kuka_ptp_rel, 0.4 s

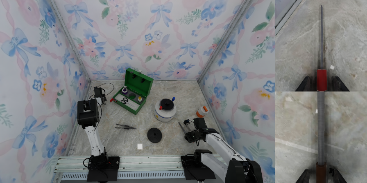R joints -2 58 20 -40 -5 -20, 161 -296 15, 21 7 -98, 31 -95 0, 38. L joints 10 124 74 2 -10 -11, 514 429 15, 60 28 -75, 43 -90 1, 40. Camera -94 95 902, 61 -2 -79, -1 -100 1

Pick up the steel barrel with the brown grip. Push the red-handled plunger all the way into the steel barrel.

R: PTP_REL {A1 0.25, A2 0.00, A3 0.00, A4 0.11, A5 0.02, A6 0.18}
R: GRIP(9.8)
L: PTP_REL {A1 0.02, A2 0.04, A3 0.09, A4 0.09, A5 0.02, A6 0.03}
L: GRIP(10.4)
